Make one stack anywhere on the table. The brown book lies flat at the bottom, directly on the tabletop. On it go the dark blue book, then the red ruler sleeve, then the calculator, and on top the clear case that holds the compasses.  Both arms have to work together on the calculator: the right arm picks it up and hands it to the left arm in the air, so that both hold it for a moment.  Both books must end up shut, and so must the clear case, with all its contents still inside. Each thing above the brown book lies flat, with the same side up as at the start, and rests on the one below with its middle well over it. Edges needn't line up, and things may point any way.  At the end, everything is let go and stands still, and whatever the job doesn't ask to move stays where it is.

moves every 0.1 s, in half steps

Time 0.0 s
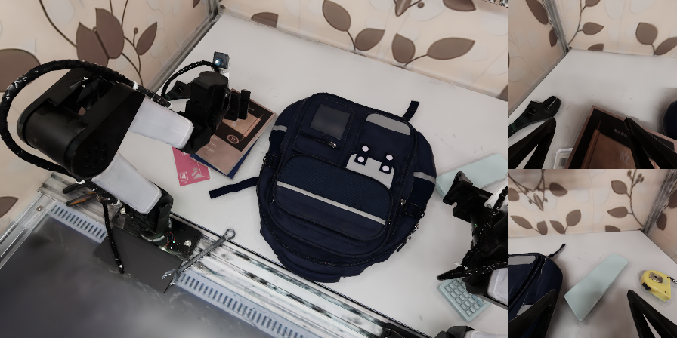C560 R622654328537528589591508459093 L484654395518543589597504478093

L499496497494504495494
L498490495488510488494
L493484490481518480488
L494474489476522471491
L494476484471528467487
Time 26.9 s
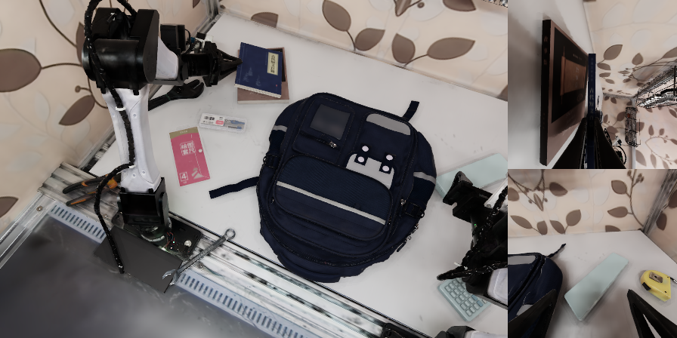C560 R622654328537528589591508459093 L492658422589528536527404509009

L504496554518482504491
L501496551520484505491
L502502549520486505491
L503508546518486504491
L504508544518488504491
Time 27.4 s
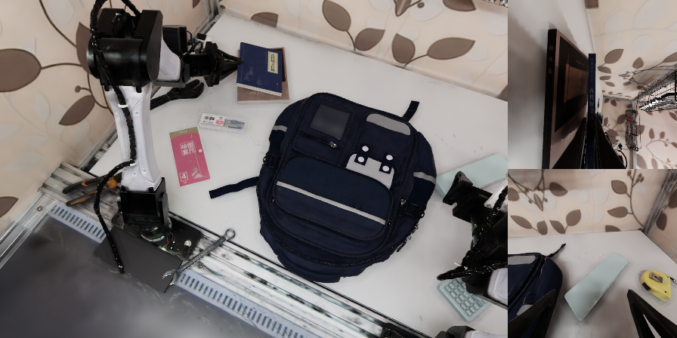C560 R622654328537528589591508459093 L492660424588527538526404509009

L503502541518488504491
L501494540520488505491
L502488538520488505491
L502488538519488506491
L500490538517488506491
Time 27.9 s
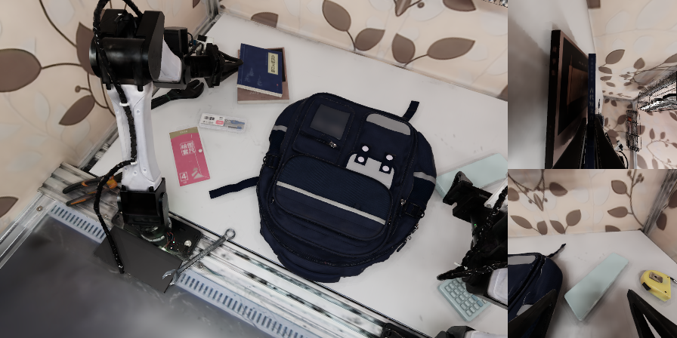C560 R622654328537528589591508459093 L493661425588527538526404508009

L500490538517488506491
L500492533517488506491
L497494525514490504491
L497494516510494502491
L497494512506496501491
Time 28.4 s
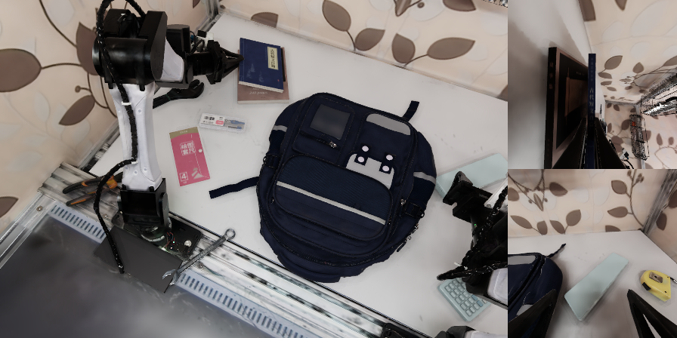C560 R622654328537528589591508459093 L493660429586527544528404504009

L499494506
L501496503
hold
hold
hold
R501498498494504504500 L501508498
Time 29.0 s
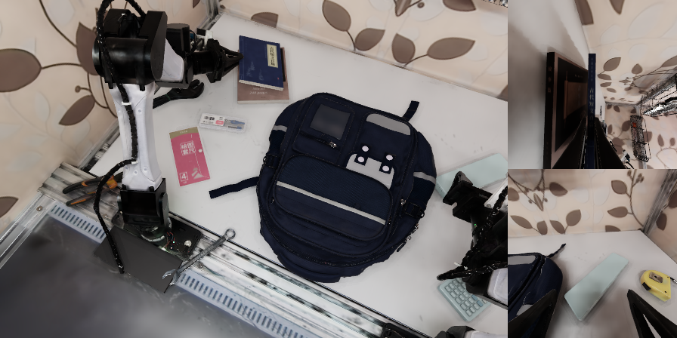C560 R622654328537528589591508459093 L493660429585526545528404503009

R500496496490506508500 L501518498
R502494486479514517500 L499530497499502511514
R506492478472518522500 L497536497500502524500
R506506459463522529500 L497532497500500538511
R506528439453524536500 L498536495497500545500
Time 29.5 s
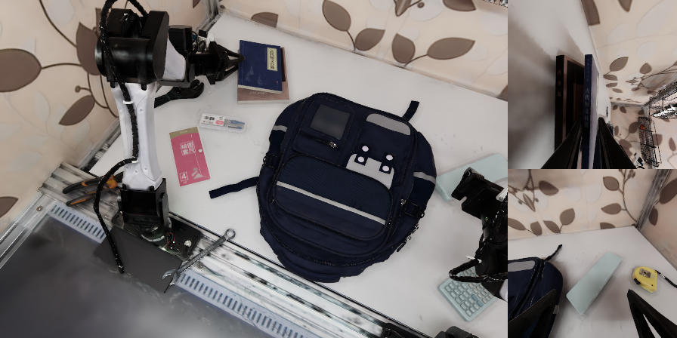C560 R623648325541538583587512452093 L493665430583534545537407502022

R502550418445526539500 L487526485496500542509
R501556406444526540500 L473510477498500539510
R503554393445528539500 L463492474498500532510
R502550391447528539500 L461486475498500528505
R498548389449526538500 L456488476495500524506
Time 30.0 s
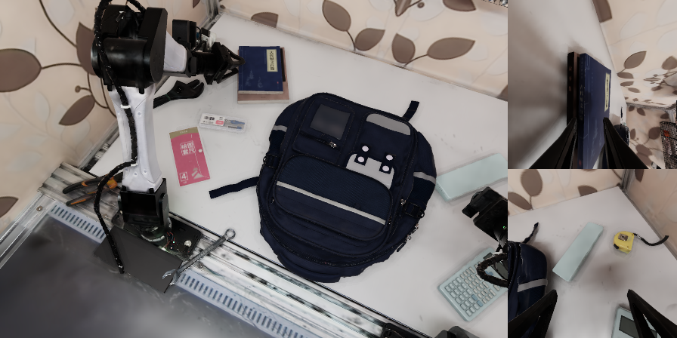C560 R624654310541567561575513435093 L491666428576548544553415501036

R497546391450524537500 L454488477495500524500
R491546395452524537500 L463470481495500520510
R488542402454522538500 L473452481495500515509
R486542415455522536500 L472450465491496524505
R486546421454522538500 L464458448488492536500
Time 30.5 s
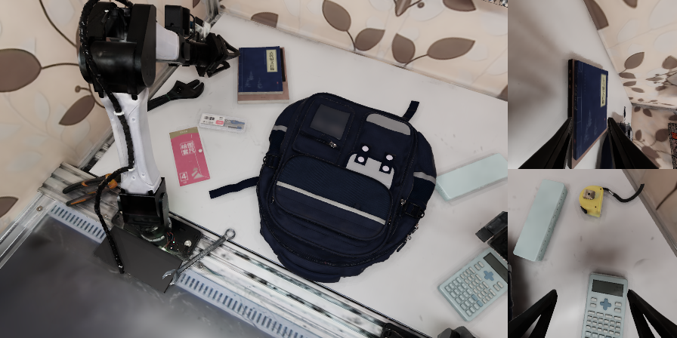C560 R626660293534588535562507422093 L486658428570554546561421501047

R483546437454522538500 L455478425485490544500
R487542448455524536500 L452498408482492544500
R488526464467518524500 L451520390478492543506
R489514471480512515500 L452538379476492542506
R490502473488508508500 L453542377475494539510
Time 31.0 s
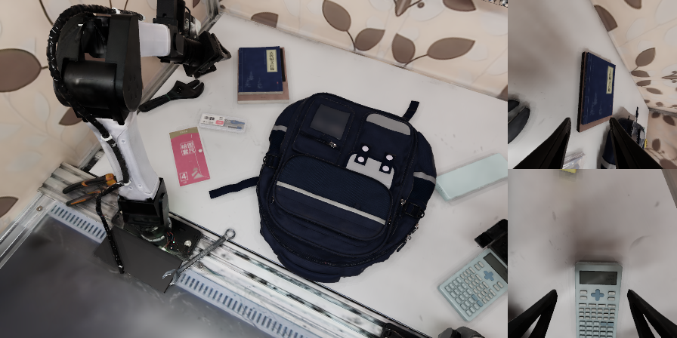C560 R625667288522596515553501415093 L480653416554569548576435507054

R492500479490504507500 L451536381478494538507
R493498481491504505500 L451534385482494536509
R494498484493504506500 L452534384482494536506
R494498489494502504500 L453538382482494536509
R495500491 L453540382480496535506
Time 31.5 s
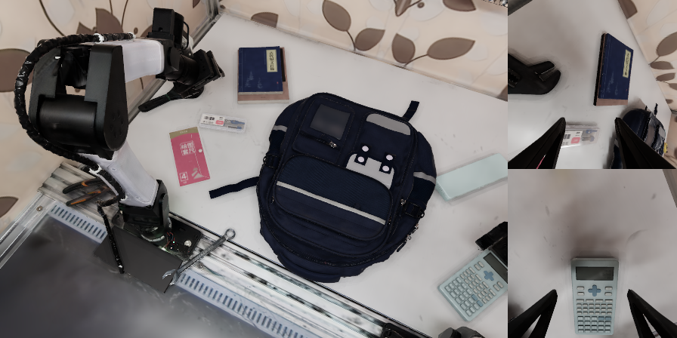C560 R624666286520597512552500414093 L474654399540578548585449513068

R496500494 L451542381480494535509
L450544383480494535506
L451548381480494535510
L449548380477494536507
L447552379476492538510
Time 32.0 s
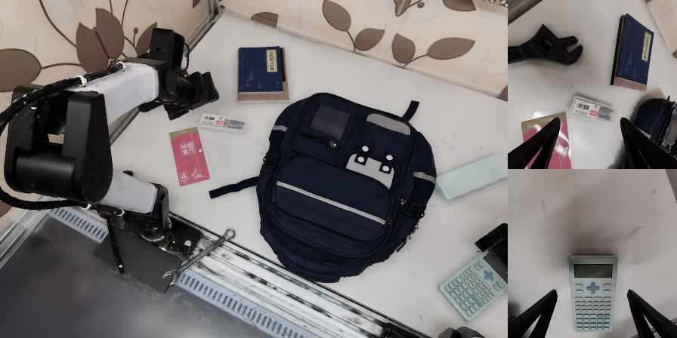C560 R624667285519598510552499414093 L469655385528583548590461516082

L448552382476492538507
L454550404477492531500
L453550410477490531505
L454550417478490529500
L457550416478490529500
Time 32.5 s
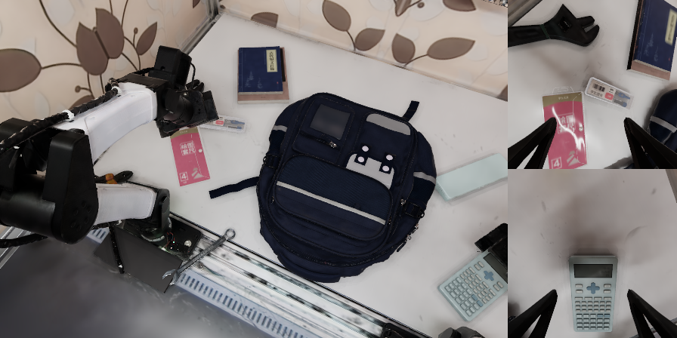C560 R624667285519598510552499414093 L466659373515588545595474519092

L457546421479490528500
L459544431480488530500
L459544435480488530500
L459544440480488530500
L456544442480488530500
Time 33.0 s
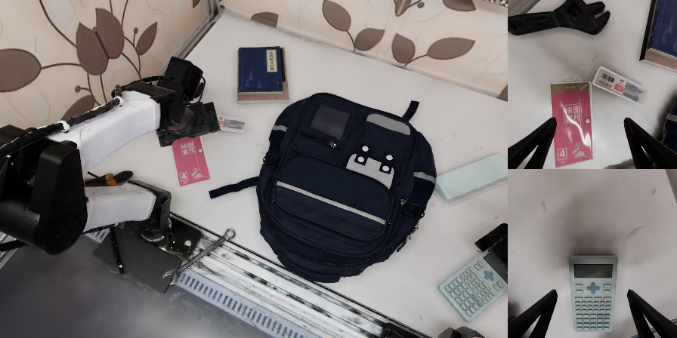C560 R624667285519598510552499414093 L465661368505590544596484522092

L455544444480488530500
L456546442479490532500
L454544446480490530500
L457538450480492524500
L457532454482492520500
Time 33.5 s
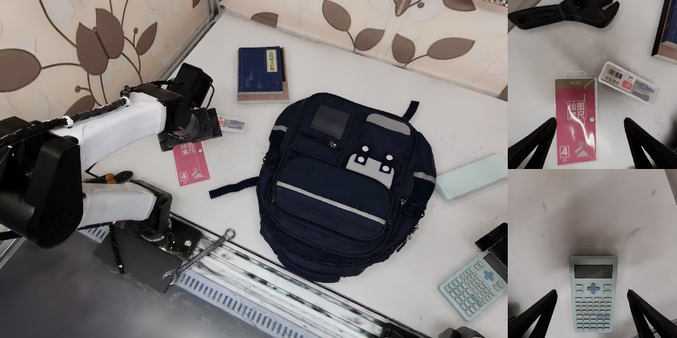C560 R624666285519598511552499414093 L464663366498591542597490524092

L459530455483494519500
L461530456483494519500
L461530456483496519500
L465524460484496517500
L476516471488498512500
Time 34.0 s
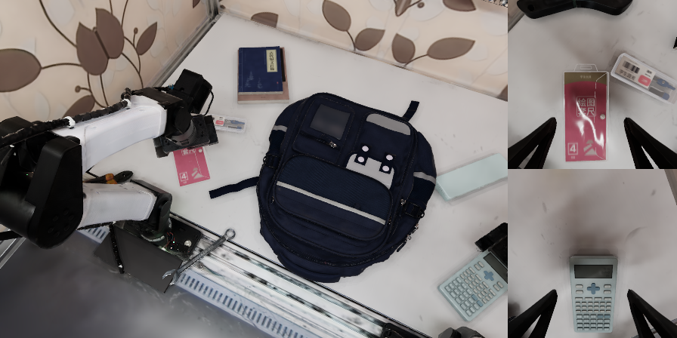C560 R624666285519598511552499414093 L460666362492592538596498527092

L486508483492498507500
L493504490
L498502495
hold
hold
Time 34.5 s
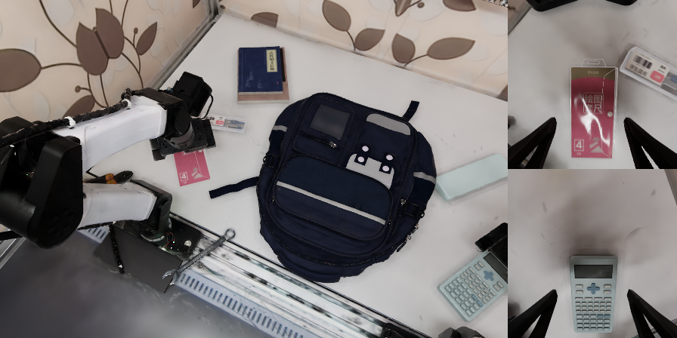C560 R624666285519598511552499414093 L459667360489593535596501528092

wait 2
R504514500 L504516500
R507526499 L506530501
R507528499 L506530501
R498538495 L507526508
R493540492496496505500 L509518515508500497500
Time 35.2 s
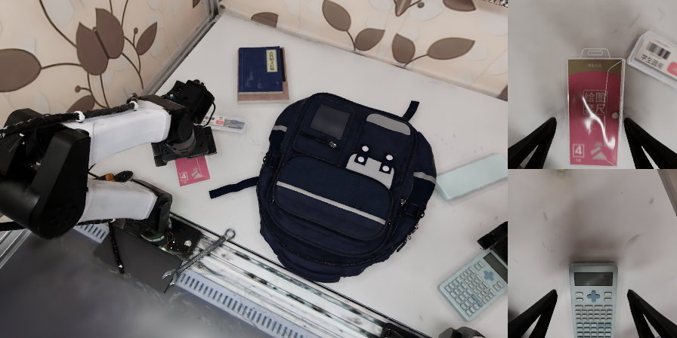C560 R626667287522597513551500414093 L459672358488594532596503527092

R490542489496496505500 L509520515506500496500
R492534490496498505500 L507514514506500496500
R491534491496498505500 L507504514506500496500
R491534491496498505500 L507498514506500496500
R487538490495498506500 L505500509
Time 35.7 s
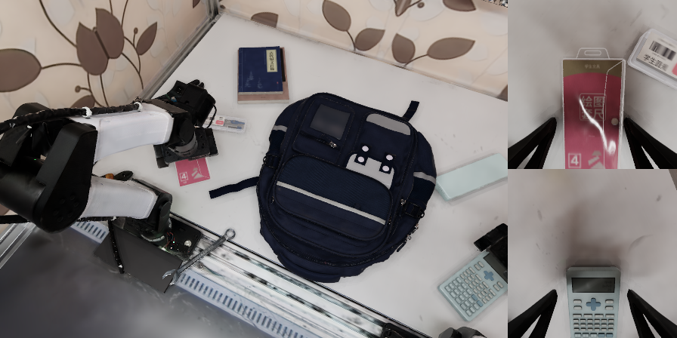C560 R626671287522597513551500414093 L459675359489593534596502528092

R486540487495498506500 L504500506
R488536488495498506500 L504500506
R487530490496498505500 L502500505
R489524491496498505500 L503500503
R487522490496498505500
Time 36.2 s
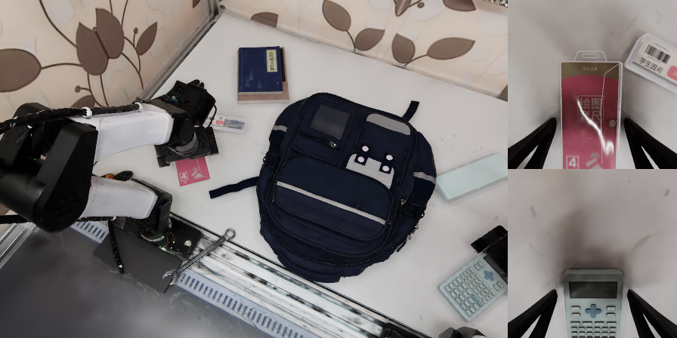C560 R627673287522597513551500414093 L460674360489593535596500528092

R486520487495498506500
R484522486493498506500
R486518487495498506500
R490512493496498505500
R496504498
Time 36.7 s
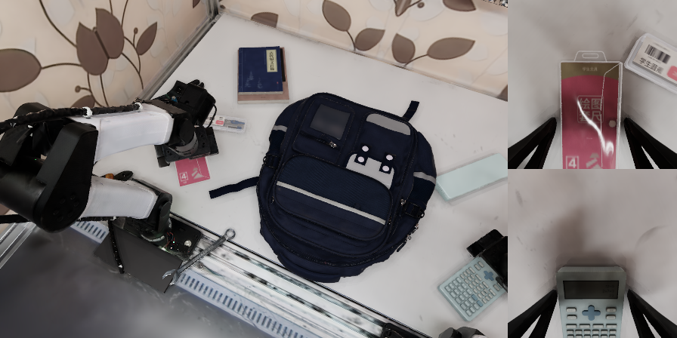C560 R625676285520597511551499414093 L460675360490593535596500528092

hold
hold
R497500501499498502471 L500500500500500500476
R497500501500500500471 L500500500500500500476
R499500497498500499484 L500500500500500500487
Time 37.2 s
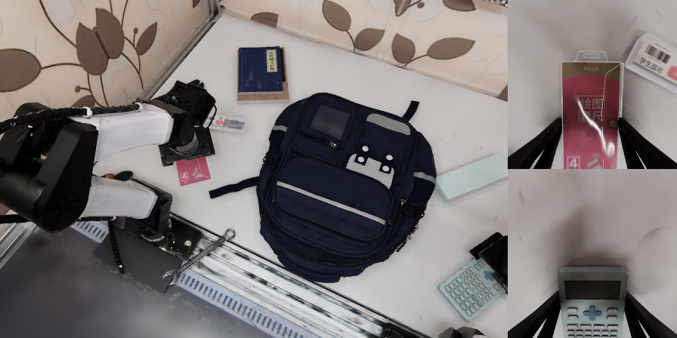C560 R625676286520597512552500414078 L460675360489593535596500528075

R502500496498500499488 L500500500500502500494
R502500496498502499488 L500500500500500500494
R502500496498500499488 L500500500500500500494
R499486497 L500486500500500500504
R502472496 L500472500
R498444505 L504444506
R495418515 L510418516
R499426517504502495490 L511430518
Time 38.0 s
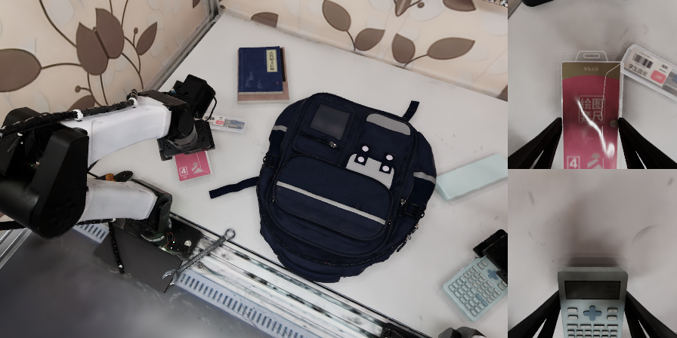C560 R624672285518598509553498415078 L460670361489593535596501528076

R499450511506502496490 L506458507
R496478498 L497486492
R498488499 L497490492
R503486503 L500488500
R506484507503504497490 L501486503
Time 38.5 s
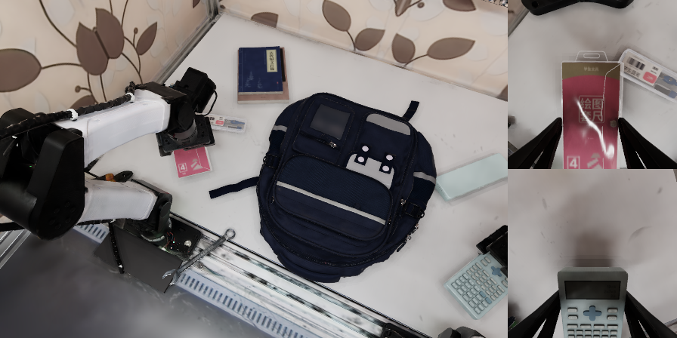C560 R623667286518598509553498415078 L460666361489593534596502527076

R506486507503504497490 L502486505
R506486507 L504488506
R506490507 L502492505
R504494506 L501496503
R503498503
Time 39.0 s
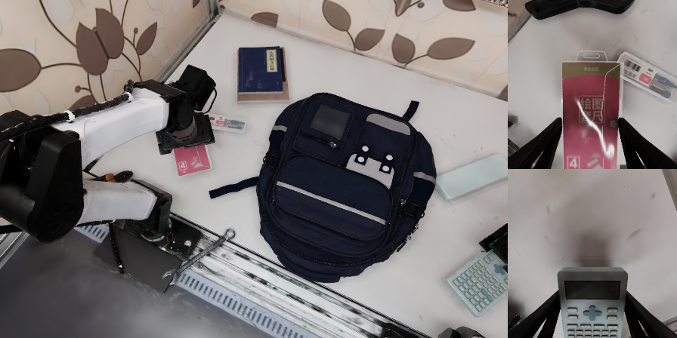C560 R624665287519598510551499414077 L461664362489593535596501528076

hold
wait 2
R492474507502506501490 L509494513500506500500
R484450515503512503490 L517488525500510500500
R468436527505516504490 L528486544500512500500
R453438531504520506490 L535490553497514501500
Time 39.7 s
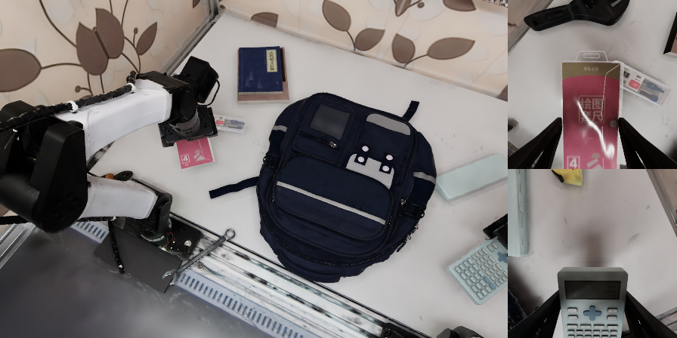C560 R622657292520597513549501413077 L463662366490593536597501526076

R452462518498518508490 L532496545498512499500
R448472518496520509490 L538496552500512500500
R446476522496522509490 L543496559501512498500
R439476533497522507490 L549496571501514498500
R437480537497524507490 L554496575501514498500
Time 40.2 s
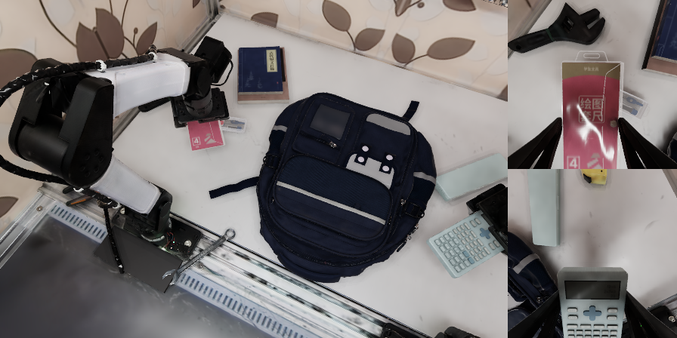C560 R611649300518597514543505410077 L470660377491593535598501522076

R440486536495524506490 L554498575503514499500
R441488539495524506490 L554500573501514498500
R441490539496524505490 L553502572501512498500
R441490539496524505490 L551504572500512500500
R441492539496524505490 L551506572500512500500
